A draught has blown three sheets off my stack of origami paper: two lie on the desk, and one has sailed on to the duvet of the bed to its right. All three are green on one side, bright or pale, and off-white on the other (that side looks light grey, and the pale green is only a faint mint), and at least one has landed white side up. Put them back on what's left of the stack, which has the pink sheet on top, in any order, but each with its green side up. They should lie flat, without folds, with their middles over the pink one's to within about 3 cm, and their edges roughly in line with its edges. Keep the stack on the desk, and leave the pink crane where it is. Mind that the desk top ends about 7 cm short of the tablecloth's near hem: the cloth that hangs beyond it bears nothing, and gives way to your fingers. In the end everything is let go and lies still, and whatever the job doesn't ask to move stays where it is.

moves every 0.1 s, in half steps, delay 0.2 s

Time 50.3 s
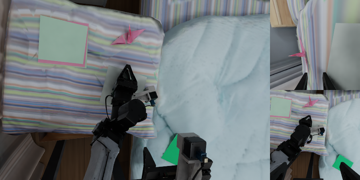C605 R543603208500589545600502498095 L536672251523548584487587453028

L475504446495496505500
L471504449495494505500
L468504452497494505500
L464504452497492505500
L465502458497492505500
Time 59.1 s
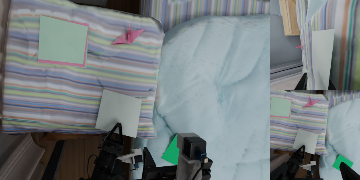C605 R543603208500589545600502498095 L527668204538539584487592463029

L500492502
L502492502
L500494500
hold
hold
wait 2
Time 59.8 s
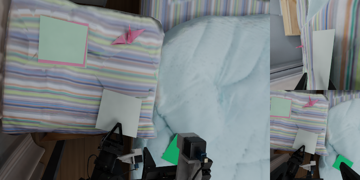C605 R543603208500589545600502498095 L527668204539539584488592463029

hold
R500500500500500500460 L500494500500500500472
R500500500500500500460 L500488502500500500472
R500500500500500500465 L501476504500500500490
R500500500500500500485 L499474504
R500500500500500500492 L492446522495496495500
L488420539495490485500
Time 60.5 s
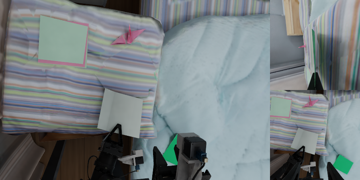C605 R543603208500589545600502498042 L527663205539536584490593465000

L470424561488472451500
L459448568480460424500
L451480569470454406500
L455478568467452390500
R526518487502506500500 L465464568467452378500
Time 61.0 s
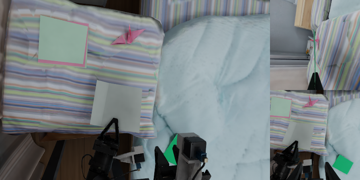C605 R543603208500589545600502498042 L519648217532528590526589463000

R550538473502510500500 L471456567468452372500
R586564452504518497500 L472462563465452370500
R603572444509518496500 L467472560461452371500
R611580443513518495500 L462486563463452371500
R610582449517516492500 L458498564468452372500
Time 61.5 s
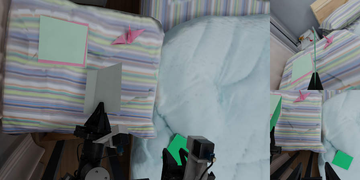C605 R556614199505591542599502484042 L510640230520525595588537471000

R600588451519512492500 L456520566471450371500
R594594450518512490500 L459542570474450373500
R579600445518510488500 L458552574476448372500
R570606441518510486500 L456544576482446371500
R553612438517510484500 L452532585484438371500
